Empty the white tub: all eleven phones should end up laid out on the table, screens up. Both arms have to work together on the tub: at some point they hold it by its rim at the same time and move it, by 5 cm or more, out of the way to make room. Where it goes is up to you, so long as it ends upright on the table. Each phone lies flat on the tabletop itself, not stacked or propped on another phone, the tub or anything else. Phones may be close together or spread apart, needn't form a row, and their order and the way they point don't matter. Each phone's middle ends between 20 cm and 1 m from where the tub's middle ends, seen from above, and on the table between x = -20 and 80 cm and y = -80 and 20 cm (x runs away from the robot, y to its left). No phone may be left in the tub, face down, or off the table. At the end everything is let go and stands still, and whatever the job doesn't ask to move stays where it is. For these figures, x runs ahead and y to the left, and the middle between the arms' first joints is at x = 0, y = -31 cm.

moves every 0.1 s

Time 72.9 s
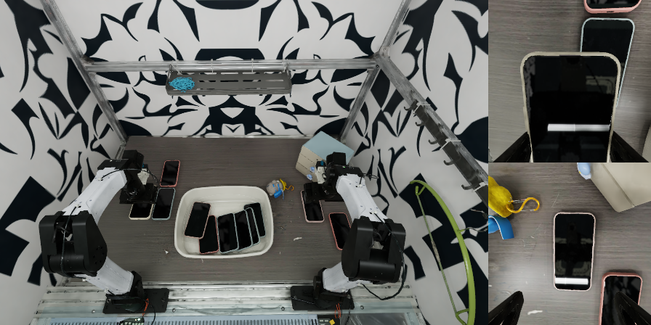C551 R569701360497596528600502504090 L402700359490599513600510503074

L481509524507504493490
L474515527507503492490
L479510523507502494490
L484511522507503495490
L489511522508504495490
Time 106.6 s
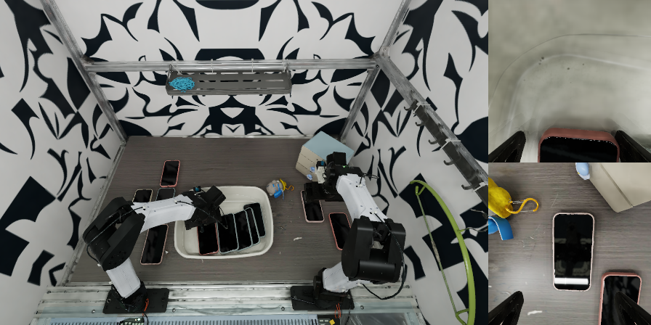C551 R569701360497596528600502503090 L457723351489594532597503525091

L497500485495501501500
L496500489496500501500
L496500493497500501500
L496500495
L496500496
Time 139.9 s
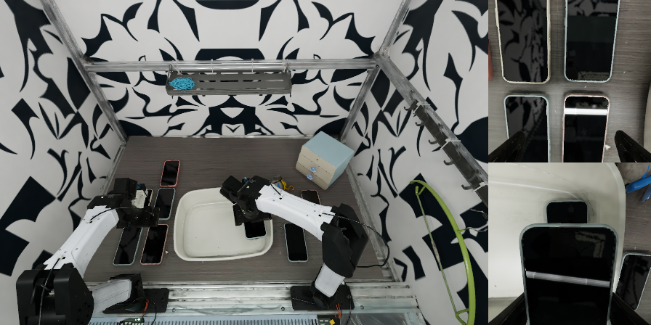C551 R508697338509596525598488512074 L408704341499597526600500503090

R553487482496501502490 L534477492493491498500
R537497484496499501490 L522483494495492499500
R534498485496498502490 L524486496495493499500
R534496487498498504490 L527488497495494499500
R541496487498499505490 L535486500496495499500
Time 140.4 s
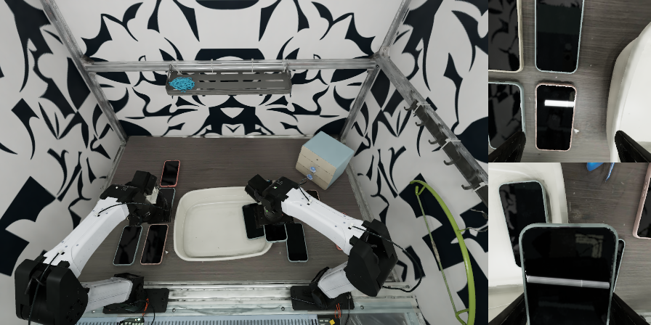C551 R526696333511597520599488508074 L421699341501598521600498507090

R531494489500498505490 L527488500497496500500
R529496489500497505490 L526491500498495500500
R531501488499497504490 L528494500497495500500
R539503487498498504490 L536494502497496500500
R528501490499497504490 L527494503498495500500
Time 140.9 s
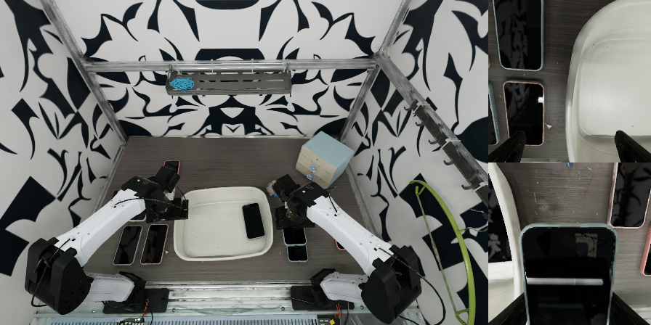C551 R541696331509598519600491503074 L436697342503598517600496507090

R526504490500496505490 L527495503498495499500
R527510489499495505490 L529495503498495499500
R534514488499497505490 L538496503497496499500
R523509492501496505490 L529496502498497499500
R519511495502494505490 L529497502498496499500
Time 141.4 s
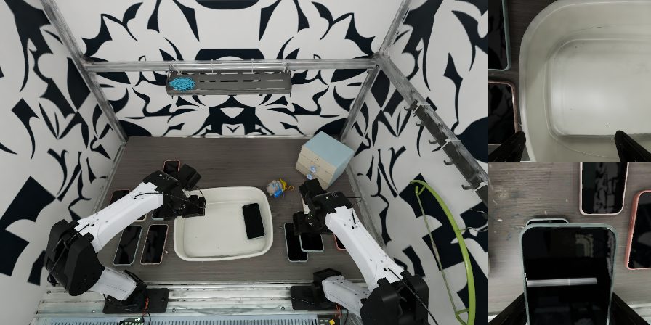C551 R555700326507598516600493500074 L449697343504599515599494509090

R520516497503494506490 L532496502497496499500
R527522496503495506490 L541496503497497498500
R518516498503494505490 L531497501497497499500
R513517501504493505490 L530498499497497499500
R513521503505493505490 L533497500496497499500
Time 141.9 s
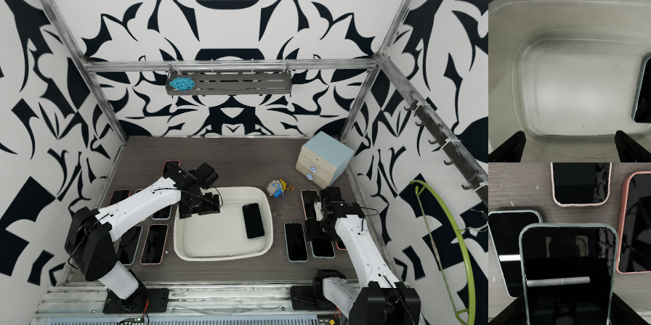C551 R566708323504599514600496498074 L462697345506599514599492511090

R518529501505495505490 L542497501496498498500
R511521502505494504490 L530498499496498499500
R502516507506492504490 L528499498496498499500
R496515511507492503490 L531498498495497499500
R495520508506494503490 L541498500495498499500
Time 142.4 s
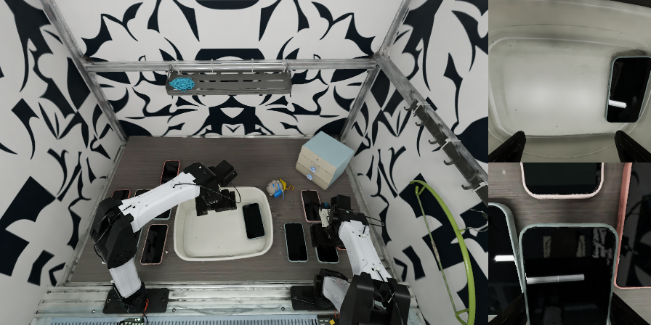C551 R571718322503599514600497499074 L477696348509599512599489512090

R496515506505496503490 L530500497496499499500
R496507507505497503490 L528501495495499500500
R496500508506497503490 L529500496495498500500
R495499507505497503490 L541499500496498499500
R495500504504498504490 L529502496496499500500
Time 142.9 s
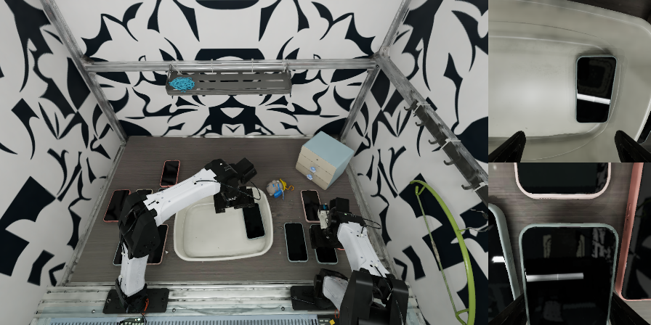C551 R571720323503599515600497500074 L493696350513599511598486512090

R495500503503498504490 L522510494495499502500
R495500503503498504490 L517514495495499502500
R494500503503497503490 L520515498496499501500
R494500503503497503490 L519516497496499501500
R494500503503497503490 L516511497497499500500
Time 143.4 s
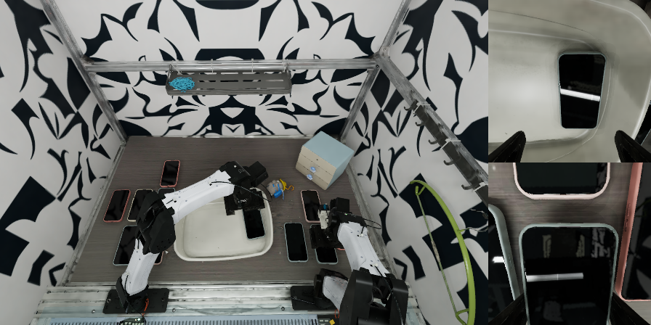C551 R571720323503599515600497500074 L500702350512599507598487513090

R494500503503497503490 L512509497
R494500503503497503490 L507509497
R494500503503497503490 L506510498
R495500502503498503490 L504513498
R496499502503498503490 L503516496
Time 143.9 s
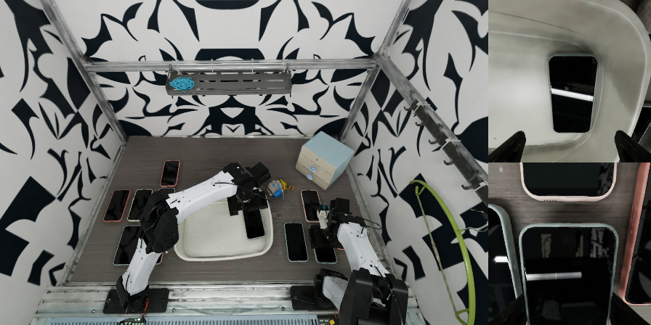C551 R570721323501599517600499502074 L503703351514599508598485514090

R498499502 L502518495497500502500
R499499502 L502517495497501502500
L501514495497501502500
L501511495498501502500
L500509495498501502500
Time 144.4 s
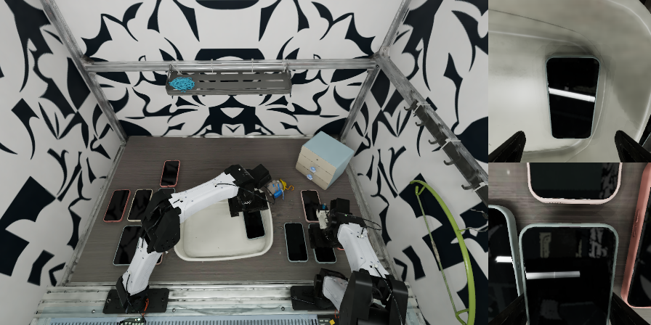C551 R570721324499598518600500503074 L503706351514599508598485514090

L500508494498501502500
L499508494498501503500
L499508494497501503500
L498508494497500503500
L498507495497500503500
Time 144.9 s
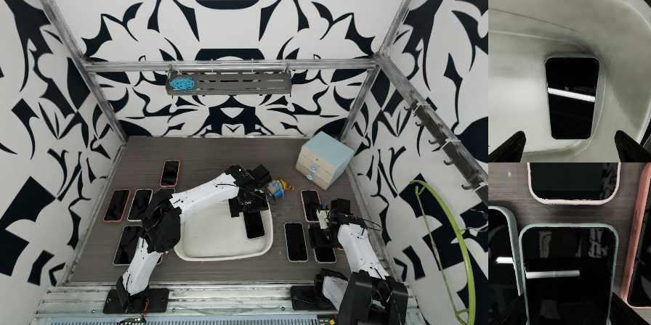C551 R570721324499598519600501503074 L504707351514599508598485514090

L498506495498500502500
L498506495498500502500
L498506495498500502500
L499505495498500502500
L499505495498500502500
L499505495498501502500
L499505495498501502500
L498505495498501502500
L498505495498501502500
L498505495498501502500
L499505495498501502500
L499505495
L499504496
L498504496
L498504497
L498504497
L498504496
R501504503501500499490 L498504497
R503509507502500499490 L498504496
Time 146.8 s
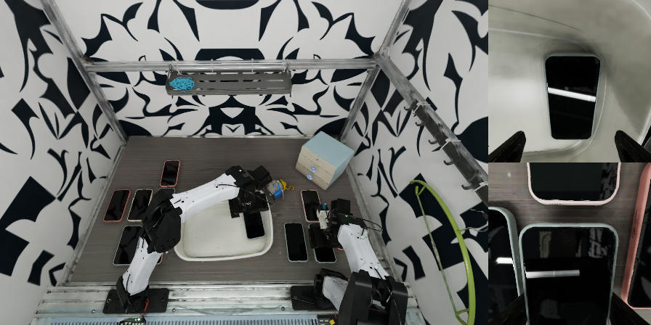C551 R570721324499598519600500503074 L504707350513599508598486514090

R503514507 L498504496
R503516506 L498504496
R503515503 L498504497
R502512502500500499490 L498504497
R502508501499500500517 L498504496
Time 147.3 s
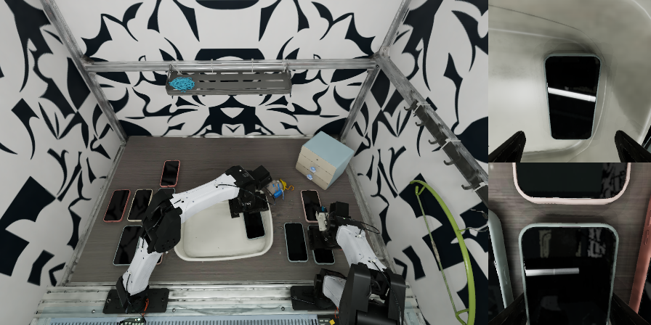C551 R570726324499598520600500503076 L504707350513599508598486514090

R501507500499500500517 L498504497
R501506500498500500513 L498504497
R500506496 L498504497
R499497495497500500500 L498504496
R499488495497500500500 L498504496
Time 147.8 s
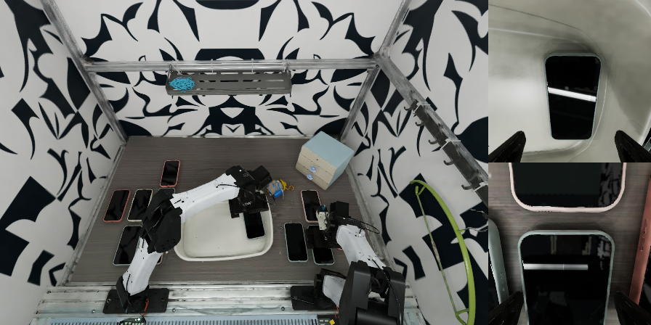C551 R571726325500598521600500502090 L504707350513599507598486514090

R499474495497500501500 L498504497
R499461496 L498503497
R499466496 L498503497
R498470490495500501500 L499509497497501501500
R497477485493500502500 L500514496496501501500
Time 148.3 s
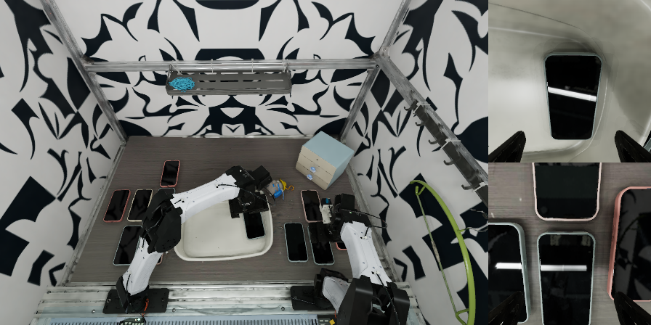C551 R571714327500597523600499502090 L504708350513599507598486514090

R497476486494500501500 L500517496496501501500
R498477488496499501500 L501517498496501501500
R498484490496499501500 L501512499497501500500
R498487490496499501500 L502510501
R498489491496500501500 L502509502
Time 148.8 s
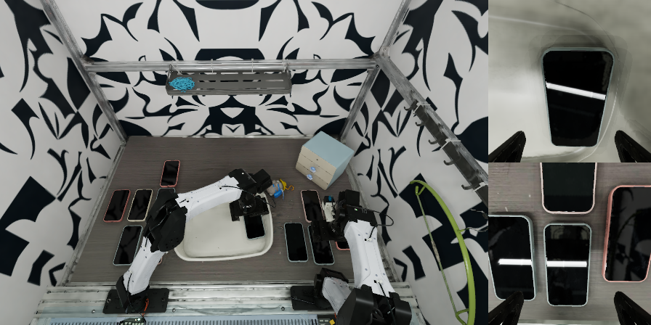C551 R571707324500598522600500503090 L504712349512599503598488514090

R498488493497500501500 L501510503
R498487495 L500512503
R499488495 L500512503500501500500
R499488495 L500512503
R499490495 L501509503
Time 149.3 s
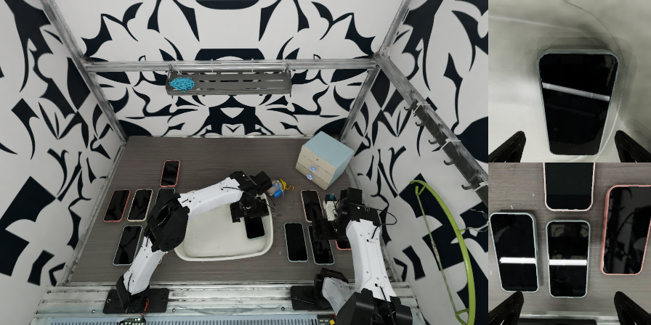C551 R571703324500598521600500502090 L504716349512599503598487514090

R499493496 L501507503
R499495496 L500505503
R499497497 L499504502
R499496498 L499503502
R499496498 L498504501
R499496498 L498503502
R499496498 L498503502
R499496499 L499503502
R499496499 L499503501
R499496499 L499503501
R499496499 L499503502
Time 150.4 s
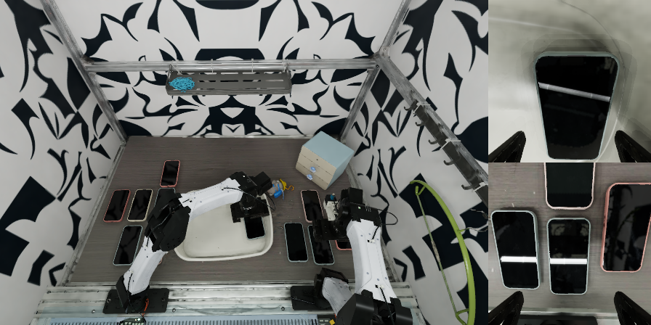C551 R571702323499598520600500502090 L505716349513599503598487514090

R499496499 L499503502
R499497499 L498502502
L499502502
L499502502
L499503501
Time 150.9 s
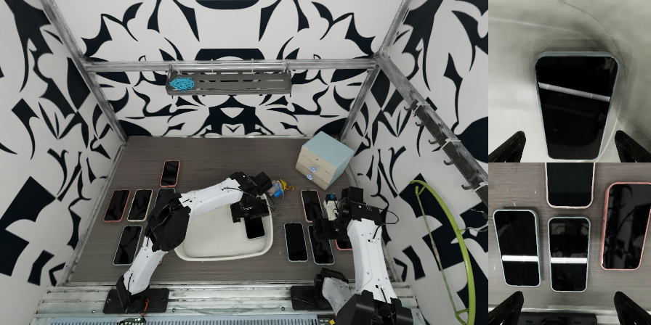C551 R571701323499598519600500502090 L505717349513599503598487514090

L499503502
L499503502
L499502502
L499502502
L499502502
L499502502
L499502502
L499502501
hold
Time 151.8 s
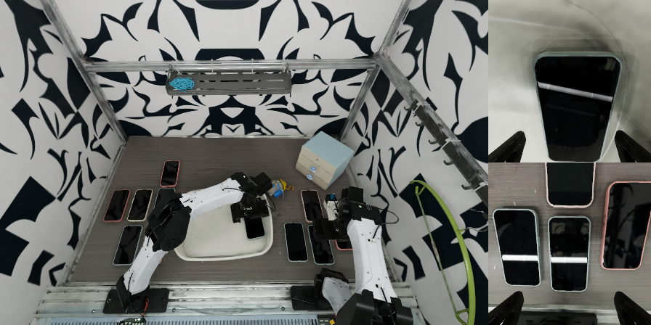C551 R571701322499598519600501502090 L505717349512599503598488513090

hold
hold
L502507502501500499500
L504515503
L504520503
L504522502
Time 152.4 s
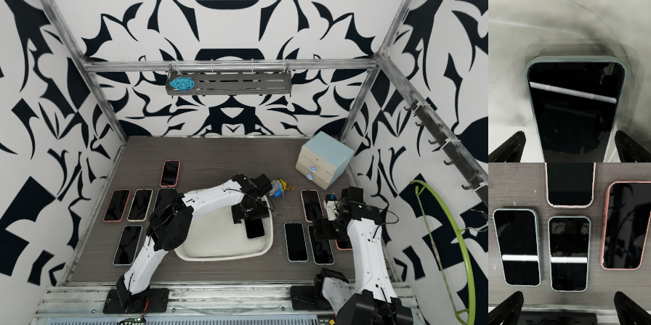C551 R571701322499598519600501502090 L506721350513599503598487513090

L502523500499500501500
L500522499499500502500
L499520499499500502489
L499520499499499502489
L499520499499499502493
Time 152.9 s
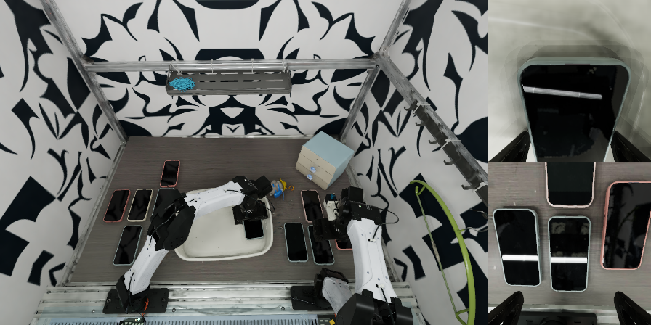C551 R571701322499598519600501502090 L505723350512599503598488513080

L499519499
L499519500
L499519500
L499519500498499502480
L499519500498499502480
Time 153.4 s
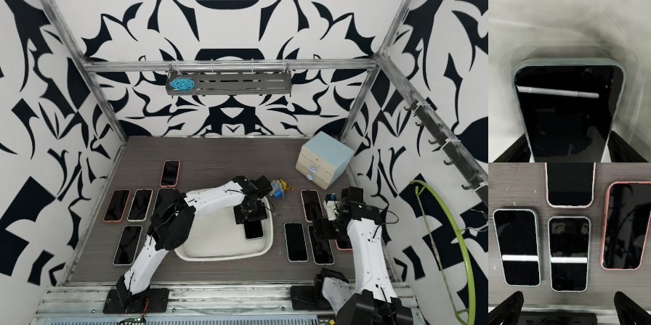C551 R571701323499598519600501502090 L506723350512599503598487513074

L498519499498499502487
L498519499498499502487
L498519498498499502487
L496500498
L494481497
L494458498
L495435497499500502490
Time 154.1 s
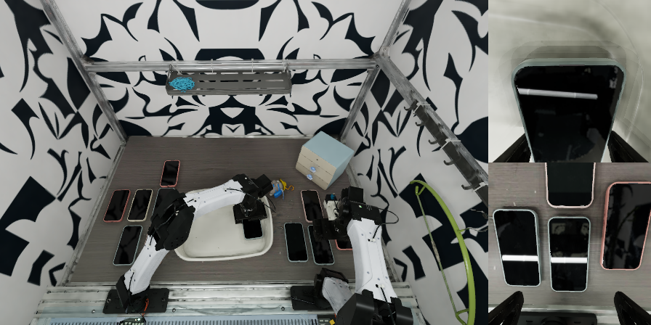C551 R571701323499598519600501502090 L505718349511599501599489513074

L489421498
L478421495500501501490
L460444488498502504490
L449455486499501503490
L446461487501501501490
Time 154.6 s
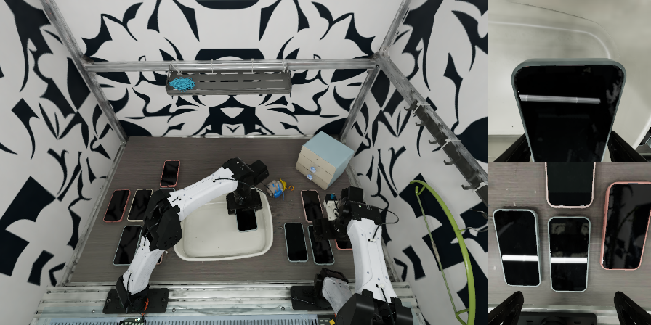C551 R571701323499598519600501502090 L496701348507600499599493512074

L461467491
L466473495503502497490
L465480495503502497490
L457483492503502498490
L469480497504502497490
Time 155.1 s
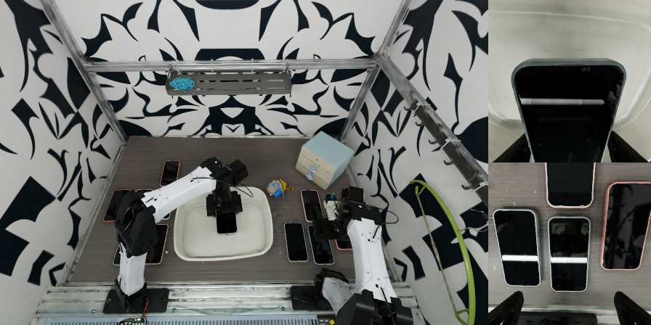C551 R571701323499598519600501502090 L479699344504600496599497512074

L471478499506502495490
L468481498506503496490
L458484494504502497490
L468483497505502497490
L469483499505502497490
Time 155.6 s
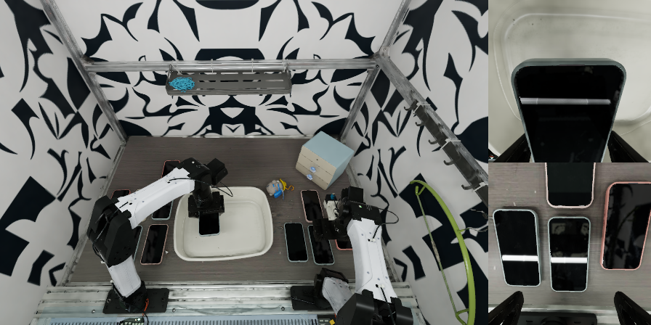C551 R571701323499598519600501502090 L465697343504600497599496511074

L467485497505503497490
L459487494504503498490
L467486496505502498490
L468485496505503498490
L465487495505504499490
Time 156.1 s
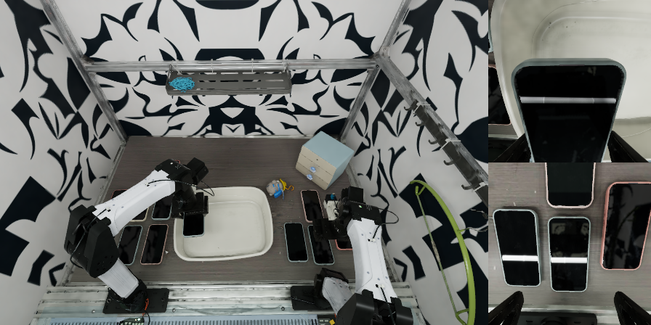C551 R571701323499598519600501502090 L452696341505600497599495510074

L458489492504504499490
L466489495504502499490
L466488494504503499490
L464490493503504500490
L457491490503504501490
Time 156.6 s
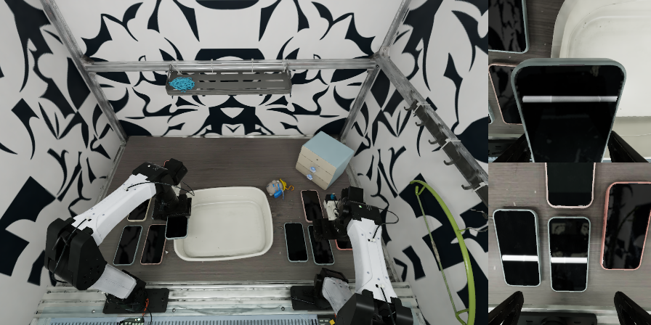C551 R571701323499598519600501502090 L437695340505600498599495509074

L465490491503503501490
L466491490503505501490
L463492490503505501490
L456494489502505501490
L465493490502504501490
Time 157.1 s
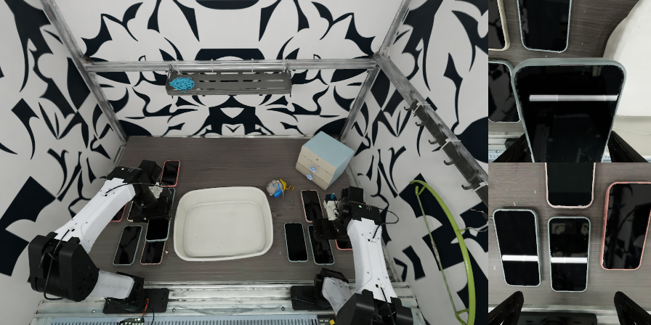C551 R571701323499598519600501502090 L422695338505600499599495509074

L467495490502505502490
L465497489502506502490
L458499488502505502490
L467497490503505502490
L469499491503506502490
